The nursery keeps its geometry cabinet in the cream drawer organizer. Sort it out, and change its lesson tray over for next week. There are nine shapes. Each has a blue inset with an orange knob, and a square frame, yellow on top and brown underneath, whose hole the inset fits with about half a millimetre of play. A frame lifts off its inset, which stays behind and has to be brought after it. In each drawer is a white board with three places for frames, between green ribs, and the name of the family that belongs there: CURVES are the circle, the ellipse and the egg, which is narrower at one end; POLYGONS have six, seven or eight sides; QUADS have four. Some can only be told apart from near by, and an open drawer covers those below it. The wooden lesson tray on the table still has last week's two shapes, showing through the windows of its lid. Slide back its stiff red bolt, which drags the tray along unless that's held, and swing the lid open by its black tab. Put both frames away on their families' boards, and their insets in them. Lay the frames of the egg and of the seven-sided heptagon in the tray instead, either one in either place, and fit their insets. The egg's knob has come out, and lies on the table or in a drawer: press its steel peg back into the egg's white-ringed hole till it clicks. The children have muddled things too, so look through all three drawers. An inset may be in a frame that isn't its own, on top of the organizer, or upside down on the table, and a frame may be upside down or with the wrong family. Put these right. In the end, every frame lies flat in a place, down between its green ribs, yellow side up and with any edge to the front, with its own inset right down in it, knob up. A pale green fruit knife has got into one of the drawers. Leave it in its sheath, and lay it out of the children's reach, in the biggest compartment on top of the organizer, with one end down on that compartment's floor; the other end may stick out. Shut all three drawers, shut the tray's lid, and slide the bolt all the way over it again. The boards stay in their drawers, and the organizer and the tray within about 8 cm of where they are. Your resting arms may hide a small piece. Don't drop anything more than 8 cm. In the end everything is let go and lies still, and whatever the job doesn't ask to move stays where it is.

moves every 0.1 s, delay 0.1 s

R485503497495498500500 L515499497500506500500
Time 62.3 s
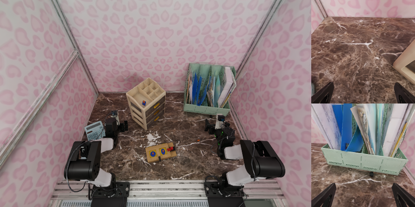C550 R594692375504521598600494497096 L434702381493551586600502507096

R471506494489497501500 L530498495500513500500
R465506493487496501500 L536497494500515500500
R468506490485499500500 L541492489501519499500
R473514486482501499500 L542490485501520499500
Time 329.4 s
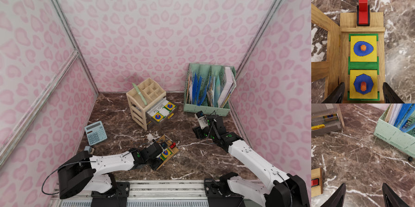C550 R562685357477571567592493539063 L502711320540586531562500421061

L501507502
L501505503
L501505503
L501506502
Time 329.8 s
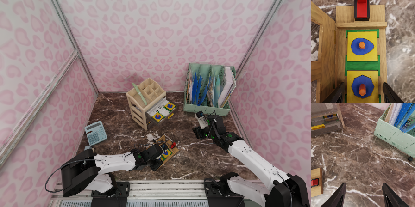C550 R562685357477571567592493539063 L502715320539587531561500421061

L500506502
L501503502
L501501502
L501499502
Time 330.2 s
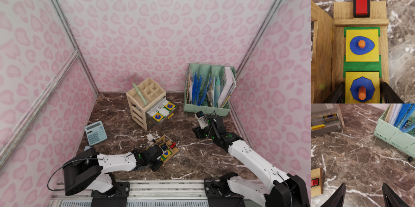C550 R562685357477571567592493539063 L502717320539587531561500421061

L500499502
L499500502
L499500502
hold
L499500502
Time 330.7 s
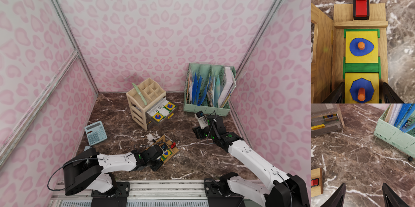C550 R562685357477571567592493539063 L502717320540586531562500421061

L499500501
hold
hold
hold
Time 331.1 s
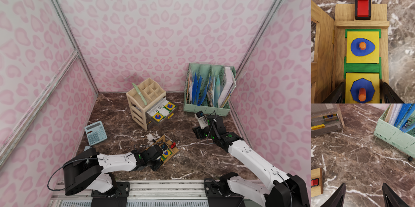C550 R562685357477571567592493539063 L502717320540586531563499422061

L499500500500501500478
L499500500500501500478
L500500500500501500488
L500500500500501500491
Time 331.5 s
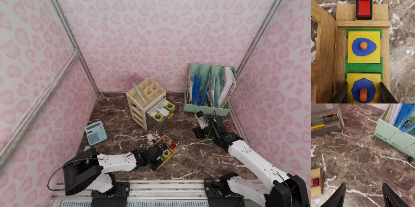C550 R562685357477571567592493539063 L502717320540586532563500422049

L500500500500501500491
L500500500500501500491
hold
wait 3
L500498499500500499490
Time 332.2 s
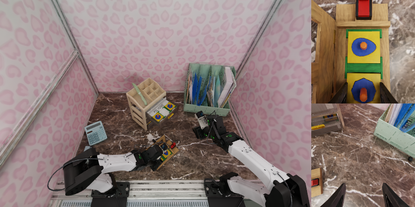C550 R562685357477571567592493539063 L502717320540586532563500422049

L500496499
L500491500502500497490
L500488500502500496490
L500482500503500494490
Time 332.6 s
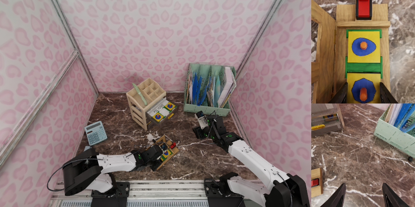C550 R562685357477571567592493539063 L502716320540586532563500422049

L500479500504500494490
L500475499502500495490
L499473499
L500474496498501499490
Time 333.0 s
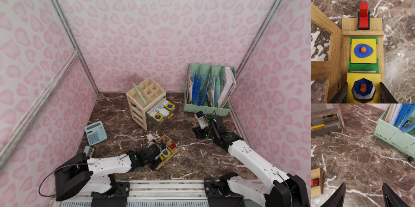C550 R562685357477571567592493539063 L502710320546582535562499422049

L503473494497502499490
L507472486494504498490
L508472480490506498490
L513462476485506497490
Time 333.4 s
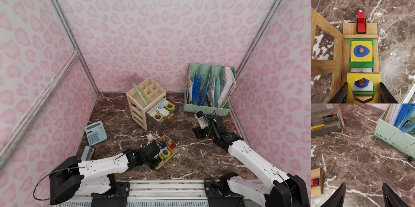C550 R562685357477571567592493539063 L502704318547582532560496420049

L518454475480506496490
L522442486480503496490
L522439496481500497490
L517443511484496500490
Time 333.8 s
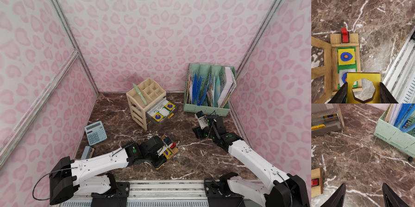C550 R562685357477571567592493539063 L510687315553583518554483418049

L511447522487493501490
L506451531491491502490
L503453536494491502490
L499457542497491503490
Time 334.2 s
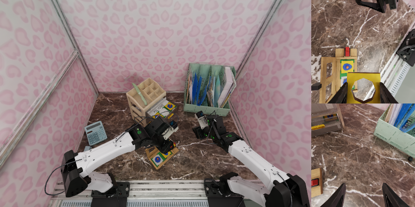C550 R562685357477571567592493539063 L517669325554582516559475423049

L496459546499491504490
L493468543500492505490
L490476538501494505490
L488482533502495506490
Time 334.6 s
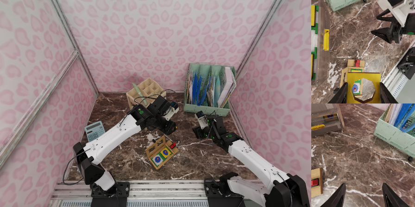C550 R562685357477571567592493539063 L519656340553582522567476429049

L487486534503495507490
L487486537505495507490
L486488539505495507490
L485493541506496508490
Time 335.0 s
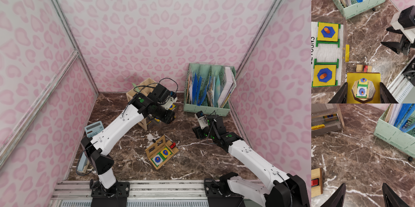C550 R562685357477571567592493539063 L517650354548583528571481432049

L485496543506498508490
L485500544506499509490
L488501531504499508490
L491510527504501508490
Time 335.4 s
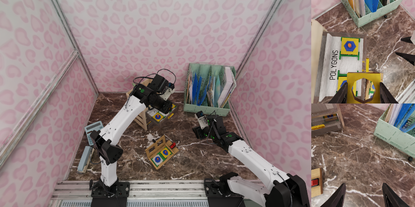C550 R562685357477571567592493539063 L514648369543583535574490434049

L494515523504503508490
L496517526504503508490
L497511522504502505490
L498510516504501503490
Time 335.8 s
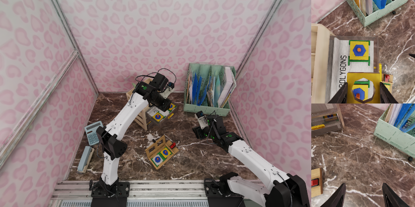C550 R562685357477571567592493539063 L513653374538586535573496432049

L499508508504500501490
L499510506503500500490
L499501504504500499490
L499490504506499497490
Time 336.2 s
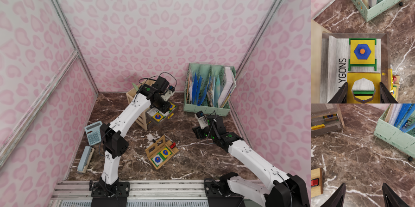C550 R562685357477571567592493539063 L513663377534589532572498430049

L499485504507499496490
L498487503507499496490
L498490503506499497490
L498492503505499497490
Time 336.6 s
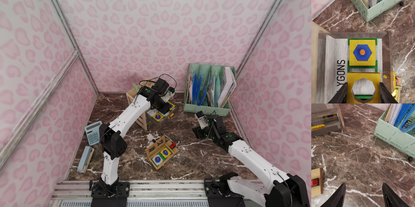C550 R562685357477571567592493539063 L513665377535588533571499430049

L498491503505499497490
L498488503505499497490
L498485503505499498490
L498482503505498497490
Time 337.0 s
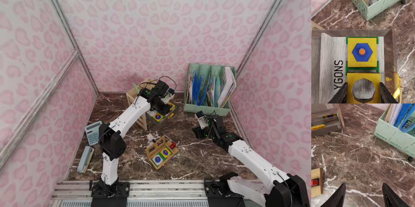C550 R562685357477571567592493539063 L513667377535588533571499430049

L497483502505498498490
L497483502504498498490
L497483501504498498490
L497485501503499498490
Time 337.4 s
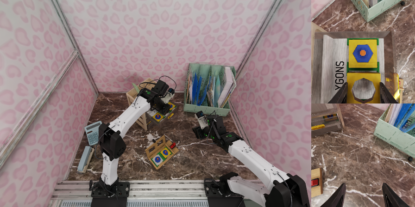C550 R562685357477571567592493539063 L513666378535587535571499430049

L498488501503499498490
L499493502
L500497502
hold
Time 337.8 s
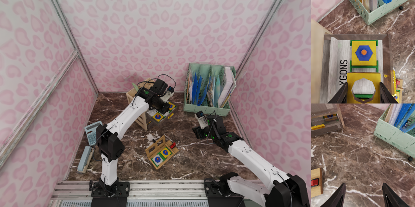C550 R562685357477571567592493539063 L512663378536585538572500430049

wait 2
L501505501
L501509500499499500490
L501510500
L500514498
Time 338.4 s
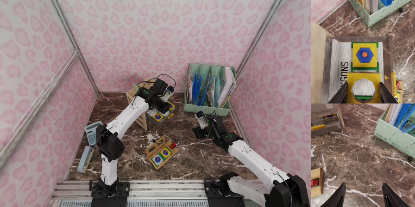C550 R562685357477571567592493539063 L513662379537585539572500430049

L500514498
L500514497
L500512497498500501490
L501509497
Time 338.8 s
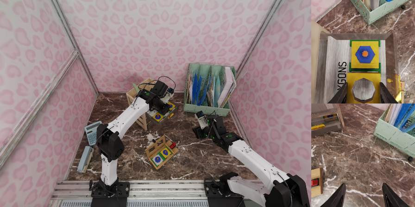C550 R562685357477571567592493539063 L513666379536585538572500431049

L501507497
L500508497
L500508496
L500507496
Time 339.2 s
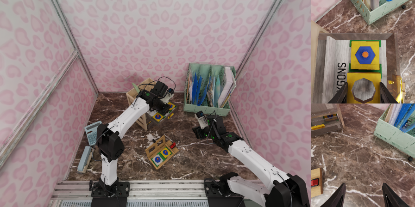C550 R562685357477571567592493539063 L513667379536585538572500431049

L500506496
L500506496
L500505496
L500502497
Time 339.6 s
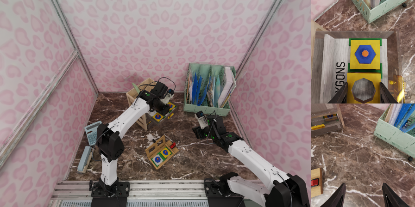C550 R562685357477571567592493539063 L513668379536586537572500431049

hold
hold
hold
hold
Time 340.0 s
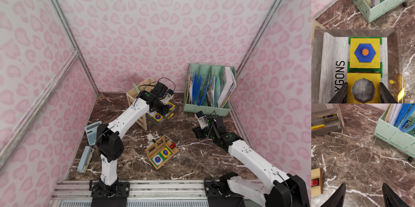C550 R562685357477571567592493539063 L512669378535586537572500431049

hold
hold
L501501499
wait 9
L500502500
L500504500499500500490
L500504500
L500503500
L501504500499500500490
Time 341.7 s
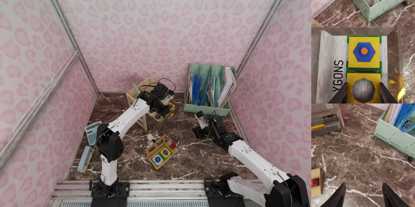C550 R562685357477571567592493539063 L512669378535586536572500431049

L500504500
L500503500
L501504500499500501490
L500504500
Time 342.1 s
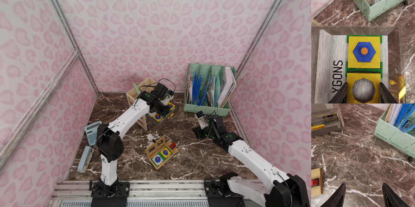C550 R562685357477571567592493539063 L512670378535586536573500431049

L500503500
L500503500
L500503500
L500503500
L500503500
L500503500
L500503500
L500503500
L500503500
L500503500
L500503500
L500503500
L500503500
L500502500
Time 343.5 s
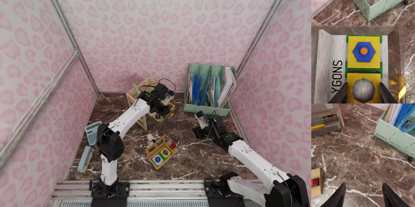C550 R562685357477571567592493539063 L513670378535587536573500431049

hold
hold
L500501500499500500514
L500501500499500500510
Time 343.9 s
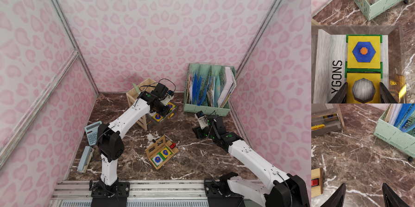C550 R562685357477571567592493539063 L513670378534587536573500431050

L500501501499500500507
hold
hold
hold
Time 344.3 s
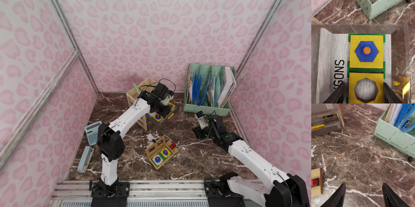C550 R562685357477571567592493539063 L512671378533587536573501432059

L501500501
L499500501
L499489501
L500478500
L500468500
L498465498
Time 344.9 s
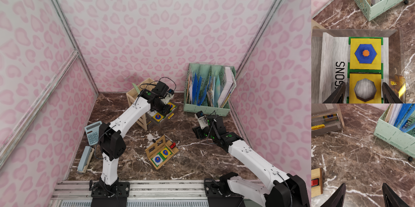C550 R562685357477571567592493539063 L513667379534587536573500431059

L496471494
L496479491498500502500
L495486485497500503500
L494488481497500504500
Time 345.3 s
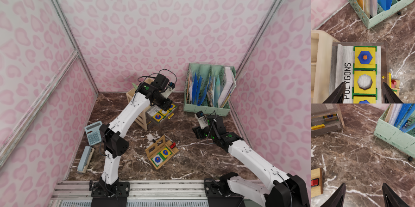C550 R562685357477571567592493539063 L513656379536585538573500431059

L496486470498501504500
L497482463499501504500
L495484469500500504500
L491480464501499503500
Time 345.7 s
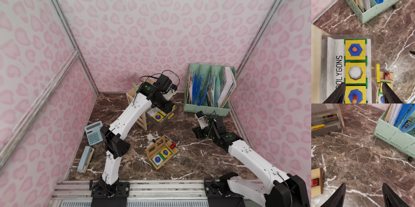C550 R562685357477571567592493539063 L515655371534588532570498429059

L488479461502499502500
L488481463503499502500
L490486460503500501490
L490492460503499501490
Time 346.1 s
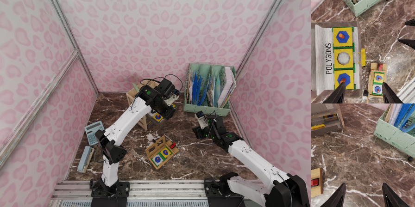C550 R562685357477571567592493539063 L515652359533590530569499427057

L491495470503499500494
L493497472504499498492
L493502473504499497492
L492506471504499498500
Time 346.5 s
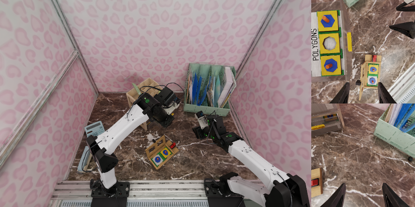C550 R562685357477571567592493539063 L513654347531591526567498426044

L493508471504500496492
L494512475505499495492
L492517475505499495495
L496509485505499495500
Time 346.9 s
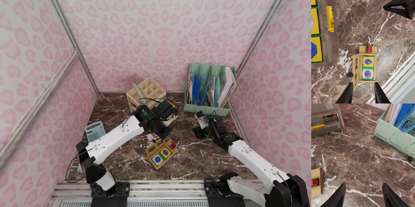C550 R562685357477571567592493539063 L510662335531592523565497424035

L496510489506499495492
L495515490506499495492
L492525483505500496500
L494516489505499496500
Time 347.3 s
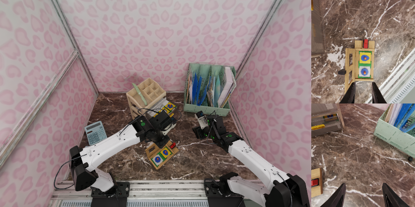C550 R562685357477571567592493539063 L508670328532592522564496423027

L496515493507499495500
L496519496507499494500
L492529491507499495500
L495519496506499495500
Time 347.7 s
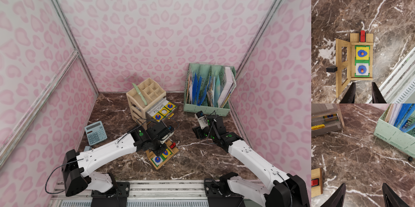C550 R562685357477571567592493539063 L505680323533592521563495423027

L498518499508499495500
L499521502509499494500
L495530499508499496500
L496521502507498496500
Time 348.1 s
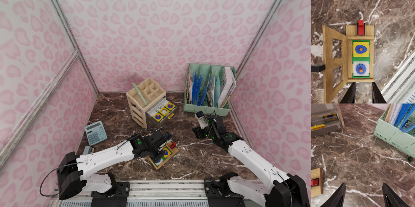C550 R562685357477571567592493539063 L503689320534592522562496422027

L500516506508498495500
L503513509509498494500
L501516507508499495500
L501513507507499496500
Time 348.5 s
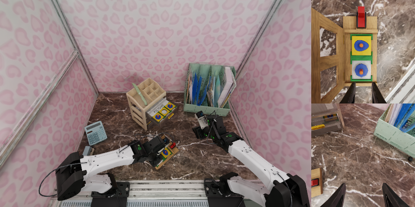C550 R562685357477571567592493539063 L501700318534591523562497422027

L502507507507499496500
L502505508506499497500
L501507506506499498500
L500509506505499499500
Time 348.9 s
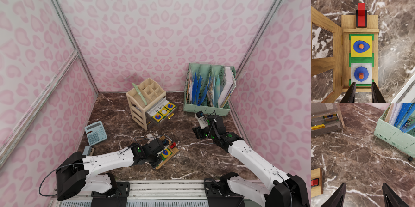C550 R562685357477571567592493539063 L502703319536590525562497422027

L498510505504499500500
L499509505504499499500
L498508505504499499500
L498506505504499499500
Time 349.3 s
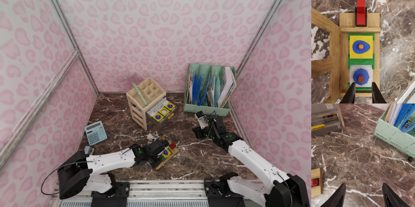C550 R562685357477571567592493539063 L502706319536590526562497422027

L498503505504499499500
L498501505504499499500
L497501504504499500500
L497501504504499500500
